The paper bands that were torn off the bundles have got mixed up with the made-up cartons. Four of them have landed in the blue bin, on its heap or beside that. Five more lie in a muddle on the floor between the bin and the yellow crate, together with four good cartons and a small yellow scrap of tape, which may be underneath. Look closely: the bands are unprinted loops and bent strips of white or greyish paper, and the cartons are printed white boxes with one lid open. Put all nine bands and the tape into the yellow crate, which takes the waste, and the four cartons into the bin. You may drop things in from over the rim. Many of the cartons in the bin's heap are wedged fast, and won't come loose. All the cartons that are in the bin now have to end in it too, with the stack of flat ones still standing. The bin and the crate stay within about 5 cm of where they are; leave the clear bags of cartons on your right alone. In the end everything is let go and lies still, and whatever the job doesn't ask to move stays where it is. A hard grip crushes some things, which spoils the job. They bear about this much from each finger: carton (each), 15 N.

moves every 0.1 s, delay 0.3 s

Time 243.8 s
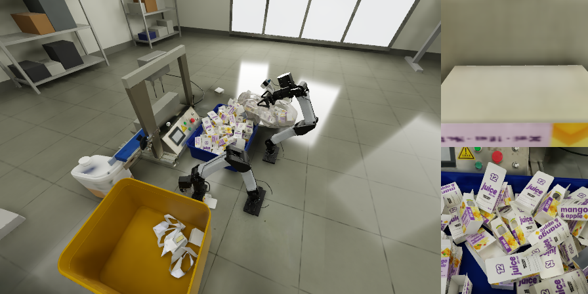C545 R567648507425553539541493591094 L472751390501600501523499597072

L500499500500500500495
hold
hold
L500499501500500500509
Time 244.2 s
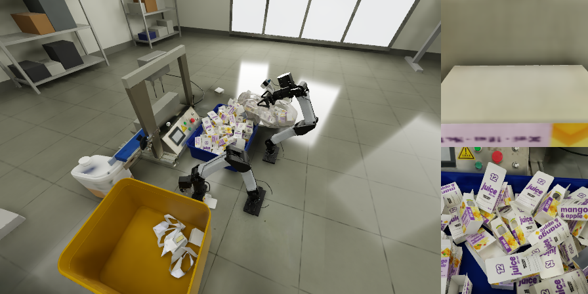C545 R567648507425553539541493591094 L472751390501600501523499597067

hold
hold
hold
L500485500
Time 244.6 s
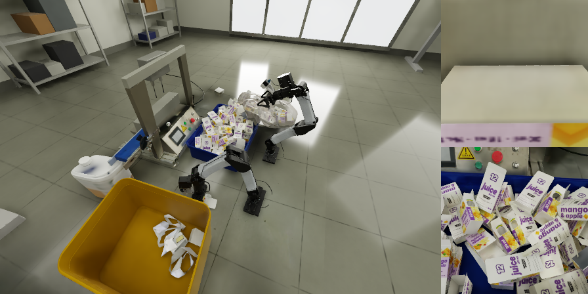C545 R567648507425553539541493591094 L472751390501600501523499597066

L500470500
L501452503500501501500
L502438507500501504500
L508431514500502506500
L515431521500503507500
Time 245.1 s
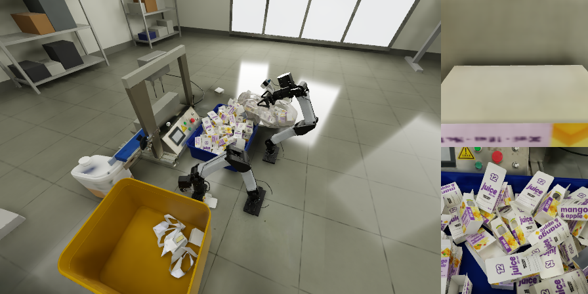C545 R567648507425553539541493591094 L472748390502600501523499597066

L520435528501504508500
L523439531501504509500
L523440532502504510500
L521440533503504511500
